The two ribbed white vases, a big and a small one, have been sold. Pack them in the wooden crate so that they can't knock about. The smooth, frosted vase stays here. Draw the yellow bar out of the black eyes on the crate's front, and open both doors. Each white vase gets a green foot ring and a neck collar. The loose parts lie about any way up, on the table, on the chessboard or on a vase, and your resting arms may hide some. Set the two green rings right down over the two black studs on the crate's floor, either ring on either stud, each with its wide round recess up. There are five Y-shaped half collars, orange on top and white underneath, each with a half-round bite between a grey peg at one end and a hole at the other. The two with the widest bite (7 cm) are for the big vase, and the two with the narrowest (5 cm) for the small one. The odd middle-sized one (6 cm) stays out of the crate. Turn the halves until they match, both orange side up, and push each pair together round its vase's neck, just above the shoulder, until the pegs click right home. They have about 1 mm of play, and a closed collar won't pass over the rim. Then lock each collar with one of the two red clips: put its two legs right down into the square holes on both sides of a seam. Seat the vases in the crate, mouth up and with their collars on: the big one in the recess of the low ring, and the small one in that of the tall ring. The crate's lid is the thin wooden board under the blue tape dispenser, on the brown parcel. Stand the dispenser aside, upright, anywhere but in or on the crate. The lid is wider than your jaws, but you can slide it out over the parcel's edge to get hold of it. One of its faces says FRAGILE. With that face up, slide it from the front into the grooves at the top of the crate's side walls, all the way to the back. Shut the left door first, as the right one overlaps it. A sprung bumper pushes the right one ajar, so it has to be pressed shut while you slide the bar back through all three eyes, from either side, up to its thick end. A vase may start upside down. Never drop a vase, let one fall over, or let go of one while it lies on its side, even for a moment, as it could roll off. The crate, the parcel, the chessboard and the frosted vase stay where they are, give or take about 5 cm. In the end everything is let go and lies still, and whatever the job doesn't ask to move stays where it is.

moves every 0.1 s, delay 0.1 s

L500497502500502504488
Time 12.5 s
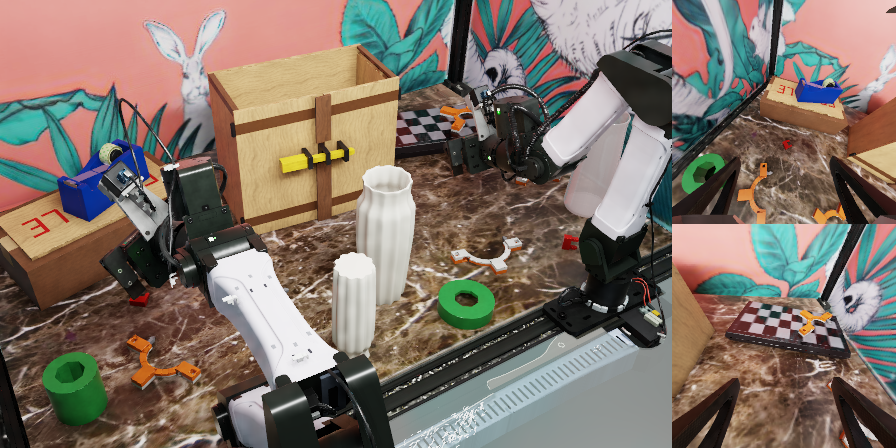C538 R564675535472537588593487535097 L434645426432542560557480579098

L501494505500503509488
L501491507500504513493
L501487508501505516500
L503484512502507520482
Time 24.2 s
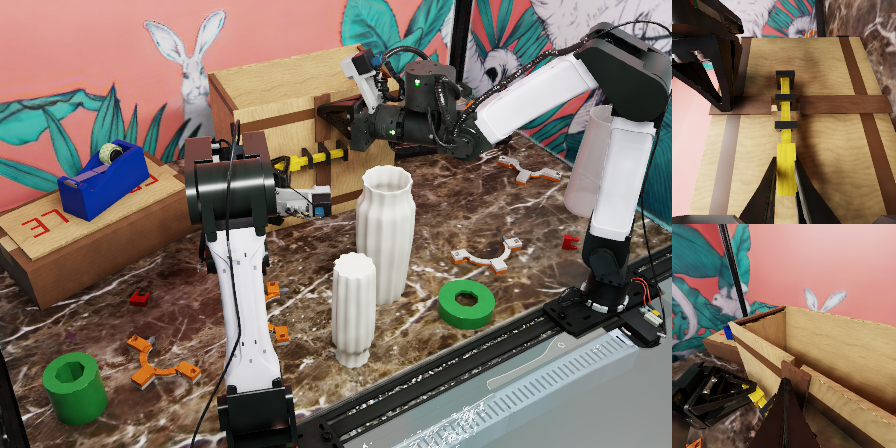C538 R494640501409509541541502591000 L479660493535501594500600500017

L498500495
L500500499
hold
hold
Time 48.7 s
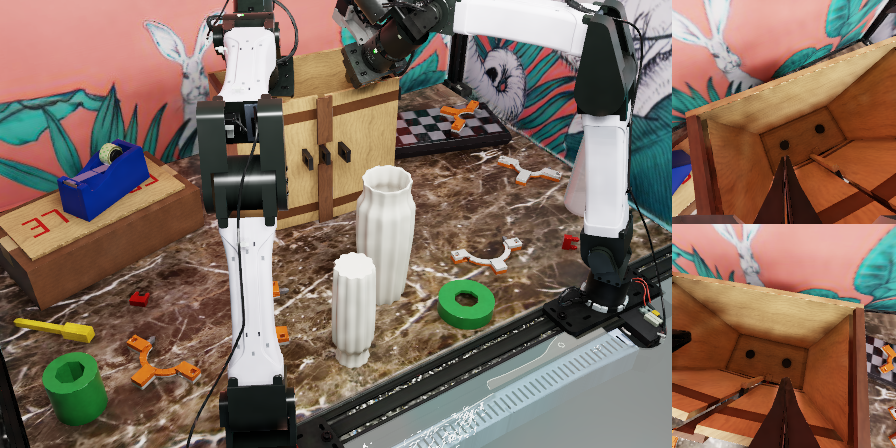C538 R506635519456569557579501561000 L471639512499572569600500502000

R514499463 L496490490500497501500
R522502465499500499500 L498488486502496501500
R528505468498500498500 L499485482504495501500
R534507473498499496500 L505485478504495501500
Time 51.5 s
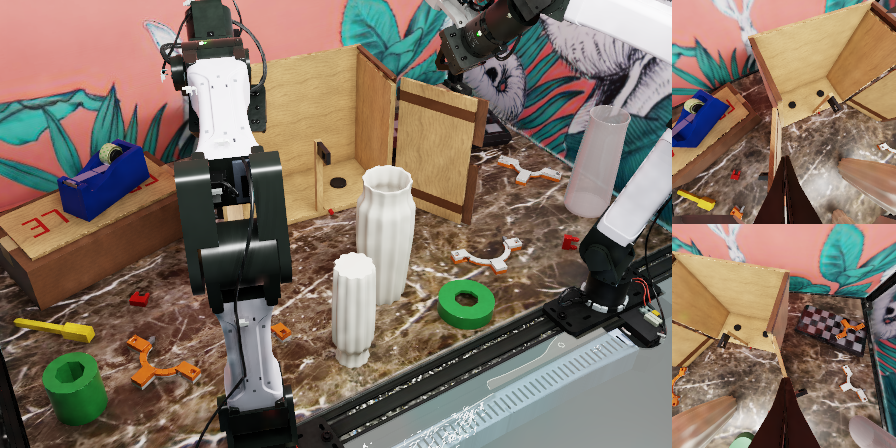C538 R542623509456570557579500561000 L464630472499572570600500502000

R497504499 L497491496
R497504499 L497490496
R497504499 L497491496
R497504499 L497494495499499500500
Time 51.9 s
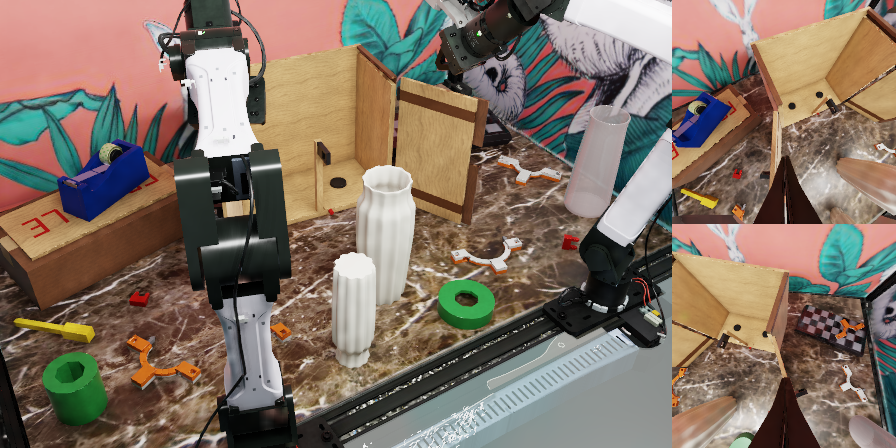C538 R542623509456570557579500561000 L464627473499572570600500502000

R497504499 L499497497500500500500
R497503500 L500498499
R498501500 L501498501501500500500
L501498501
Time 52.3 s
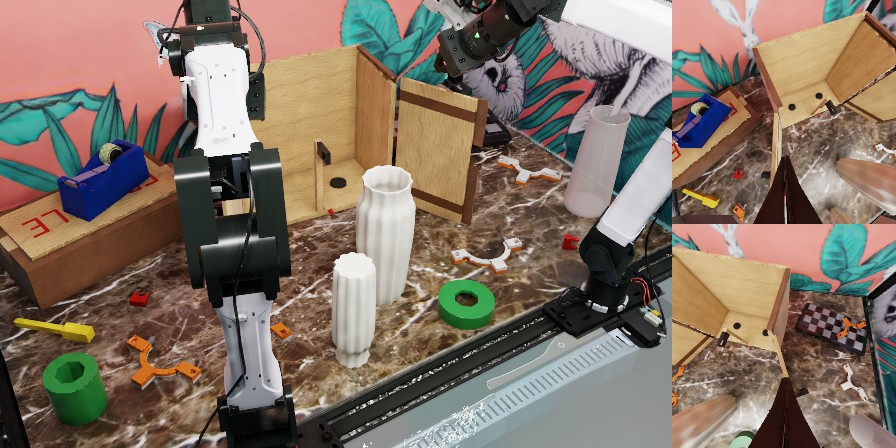C538 R542625509457571556579500561000 L464626473499572570600500502000

L500497500
L500497499
L500497499
L500497499
L500497499
R500498500 L500497499
R500497500 L500497499
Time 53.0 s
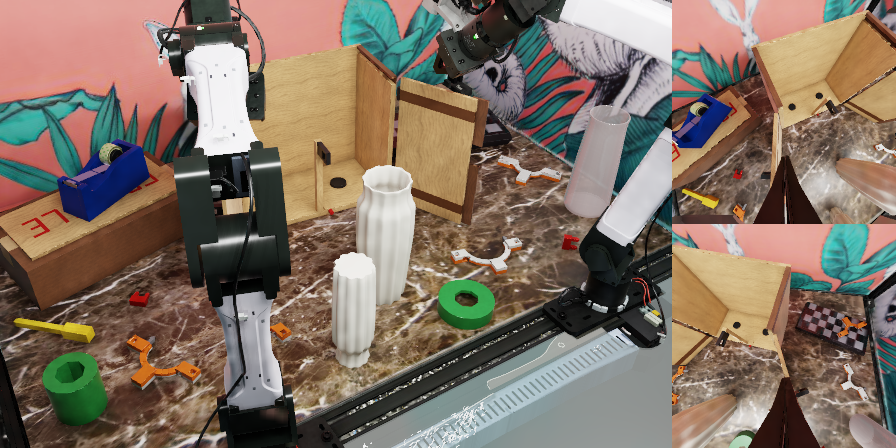C538 R541625509457571556579499561000 L464626473499572570600500502000

R500497500 L500497499
R500497500 L499497499
R500498500 L499498499
R500498500 L500498499
L500498499
R501496496500499500514 L503495497503502497514
R503495492499498498508 L505492495506503493512
R504493489498497497505 L508490493508505490509
R505493487498497496500 L510490492509505488500
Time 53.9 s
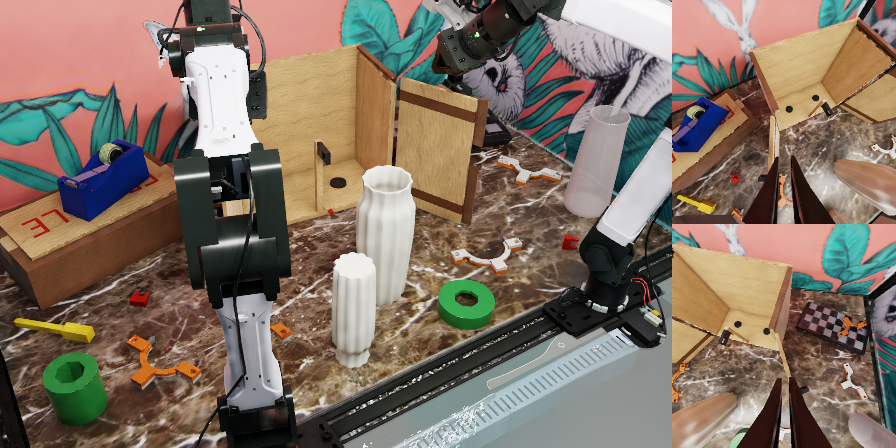C538 R542624508457572555578499562008 L465625473502569572600497500012

R506495475497497496512 L514488487511506484512
R506498464496496497512 L519489482512508480512
R507508461496496496524 L521488479512508481507
R510514464496498496518 L521486481511508484500
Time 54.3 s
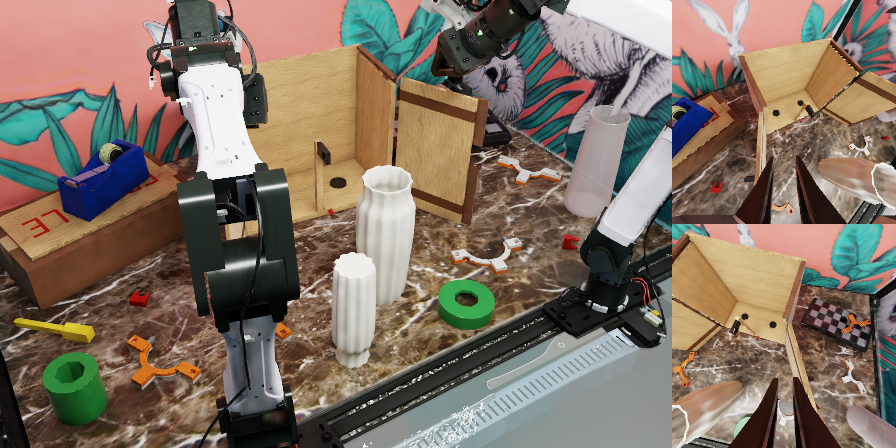C538 R541622500456574551575499567021 L469623468515561578598483494023

R512521468496499495509 L521486484510508486500
R511529470495500493500 L519489485509507487500
R511533469495500494517 L520490482508507486500
R512533468496500495518 L522489478508507485500
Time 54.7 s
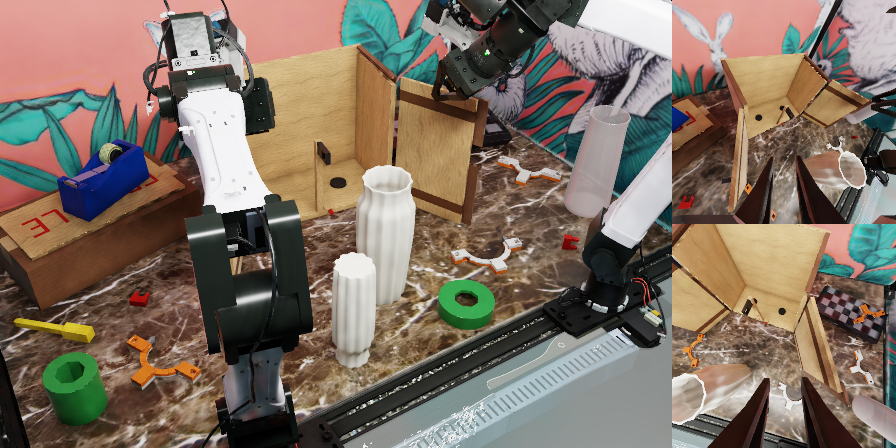C538 R542627488457578546571498570038 L475619463528550582595471486023

R513531466496500496510 L523486476509507485500
R511520478498501498500 L517489482507505488500
R511521479498502498518 L519488482507506488500
R512525478498502498518 L522489481507507487500
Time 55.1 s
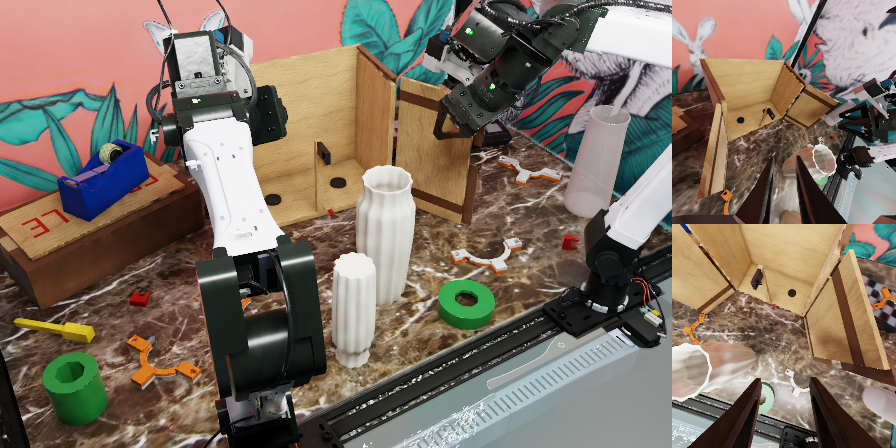C538 R543635477459581541569498573056 L481615456538539584589461478023

R513532471497500497509 L526489476508508486500
R512524480498501498500 L521490480506506489500
R509523481498502500517 L521487480507506489500
R507524478497502501517 L522487480508507488500
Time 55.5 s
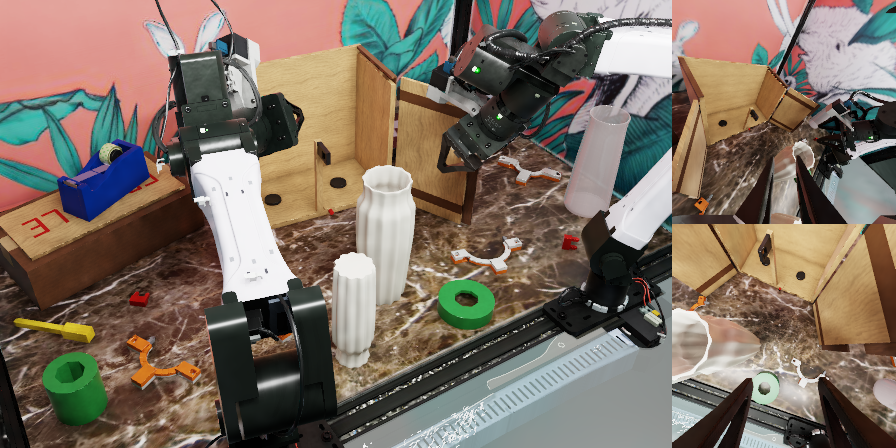C538 R546643469460584537566498575073 L487612449546528584584454470023

R507530471497500501510 L525490476508507486500
R507532471496501501511 L525487474509507486500
R508532473496501501511 L524484475510507486500
R509533474496502501506 L522484477509507486500
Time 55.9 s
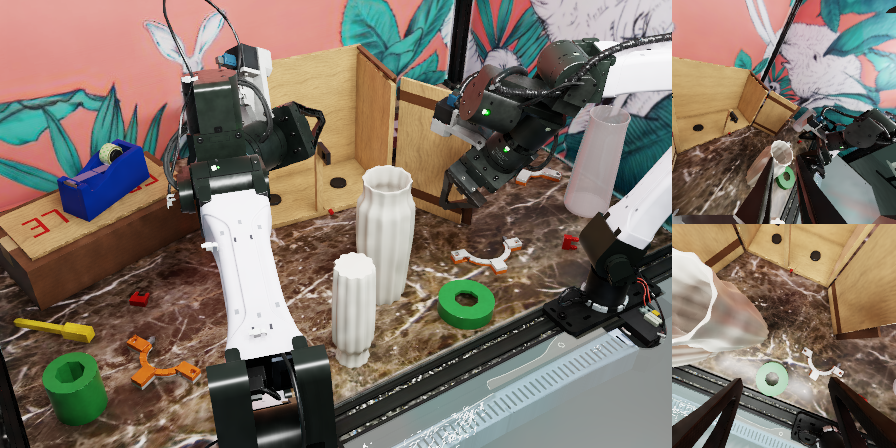C538 R547652458460586533563500577094 L495609441553515583576448461023

R507524483497502501500 L516488484507505489500
R507524485497502500500 L512491488506504489500
R507525485496501500500 L509492490506503489500
R510532480495499498500 L509492488507502489500
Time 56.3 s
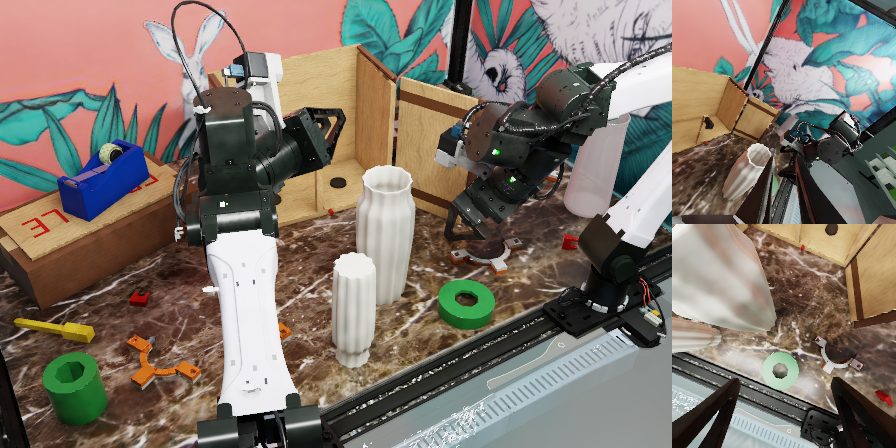C538 R549660451460587529562503578096 L500605435559501581567444451023

R512534479495498497500 L509489488508501489500
R508523486495499498500 L505491492506500492500
R508523490496499497500 L505492494506501491500
R507524494498499497500 L505495495506502491500
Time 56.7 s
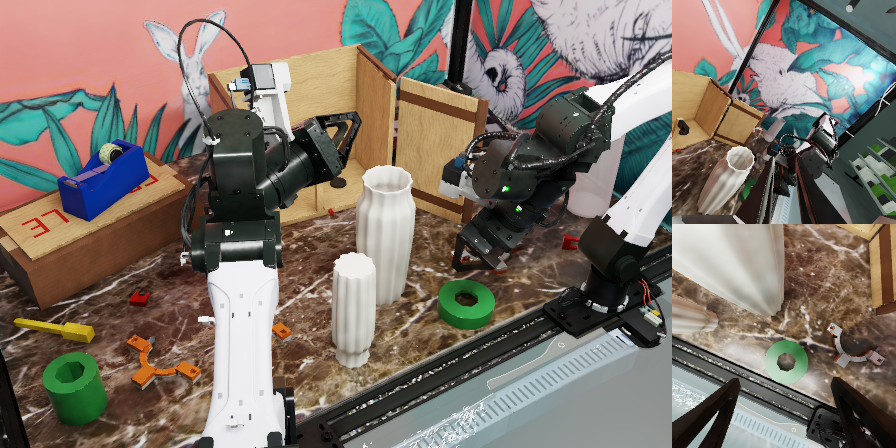C538 R551668444461589524560505580096 L505602430563489577558442443023

R510528494499499496500 L507497493506503491500
R510526494499498495500 L506496493506503492500
R508522495499499496500 L503493494506502493500
R506516497499499497500 L500495497504500495500
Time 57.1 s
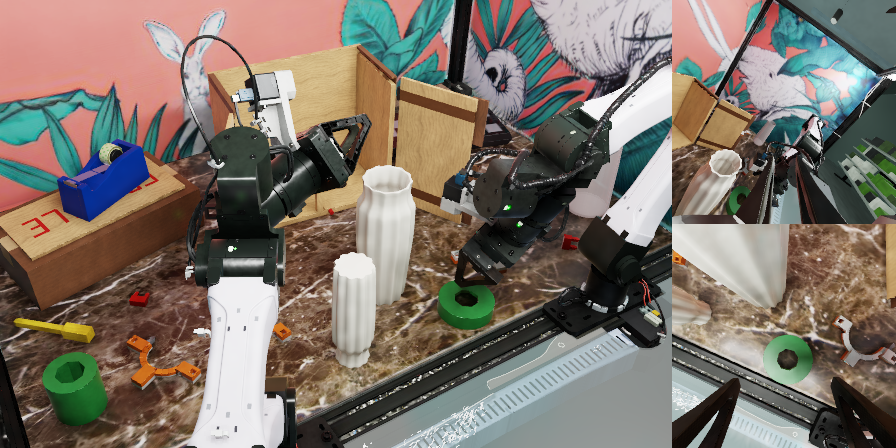C538 R553674443463590523559504581096 L508602428566481572551440438023

R508515500500500496500 L500498498503500496500
R509514502500500496500 L501500499503500496500
R511515503501500495500 L502503500502501497500
R513516504501500495500 L501504500502501497500
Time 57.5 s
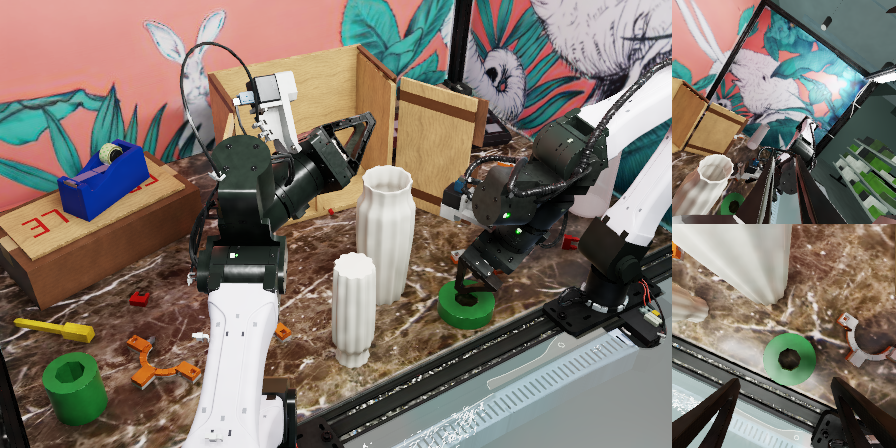C538 R553676442463590523559503581096 L509601426568476570547441434023

R513516504501499494500 L501503499502500497500
R512514504501499495500 L501503500502500498500
R510511503501499496500 L500502500
R508509502501500496500 L497502502
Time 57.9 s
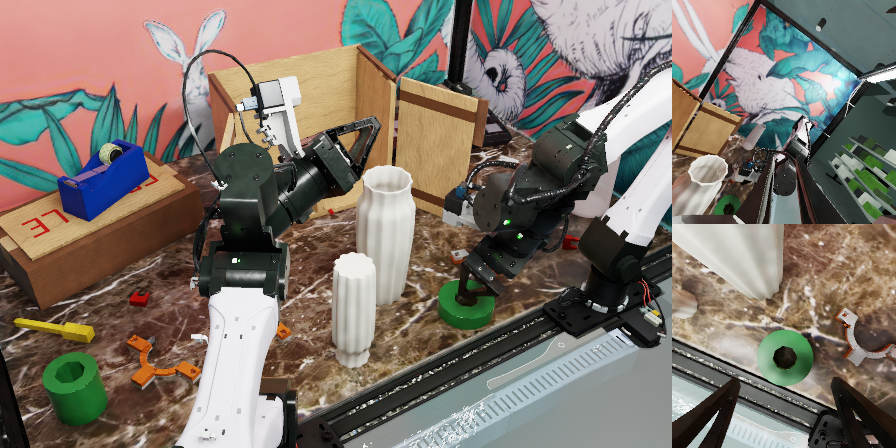C538 R555678443466591523559502581096 L511601425569473567544441432023

R508508502501500497500 L497503503
R508508502501499497500 L497504503
R507507503501499497500 L497505503
R507507503501500497500 L497505504
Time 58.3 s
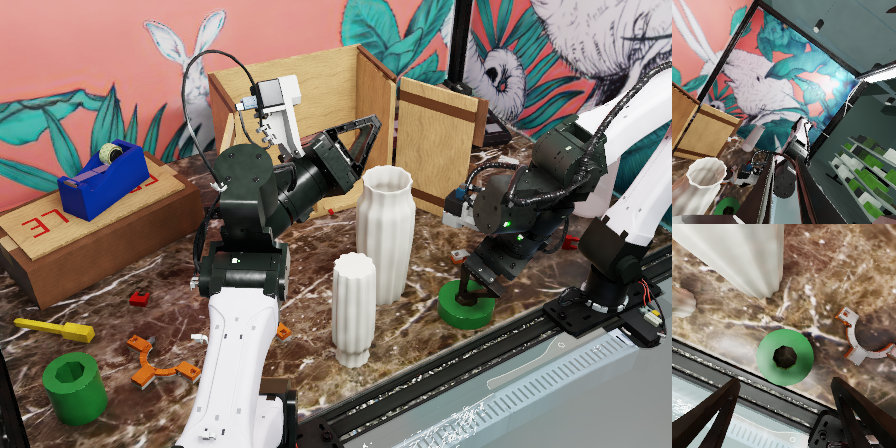C538 R555679442466591523559501581096 L511600425569472567543442431023

R508507503501500497500 L497505504
R508507503501500497500 L497505504
R508507503501500497500 L497505504
R508507503501500497500 L497505504
R508507503501500497500 L497504503
R508507504501500497500 L497503503
R508507503501499497500 L498503502
